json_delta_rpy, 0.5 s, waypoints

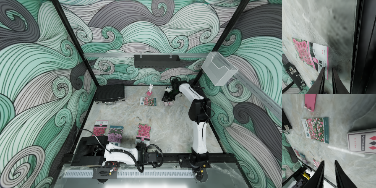R 454 -155 97, 1 50 -87, -6 -87 -50, 22. L 87 55 17, 52 -7 -85, -84 13 -52, 15. Camera -55 60 795, 64 0 -77, 0 -100 0

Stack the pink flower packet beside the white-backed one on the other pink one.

{"right": {"position": {"x": -0.1, "y": 0.0, "z": -0.1}}, "left": {"position": {"x": 8.4, "y": -1.1, "z": 0.0}, "rotation": {"roll": 0.0, "pitch": 0.8, "yaw": 0.0}}}
